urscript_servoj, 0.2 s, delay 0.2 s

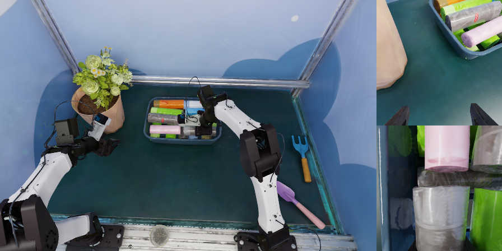R joints 27 130 108 -55 -16 -65, 426 -49 73, 10 34 -93, 99 2 11, 38. L joints 13 72 42 -21 29 30, 327 294 141, 66 -35 -67, -46 -89 1, 70. Camera -96 -42 870, 56 4 -82, 5 -100 -1
servoj([0.4639, 2.2604, 1.8871, -0.9635, -0.2716, -1.1309]) # right
rq_move(150) # right
servoj([0.2209, 1.2621, 0.7408, -0.3680, 0.5054, 0.5173]) # left
rq_move(65) # left

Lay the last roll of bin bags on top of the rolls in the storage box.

servoj([0.4615, 2.2424, 1.8998, -0.9980, -0.2707, -1.1242]) # right
rq_move(109) # right
rq_move(63) # left
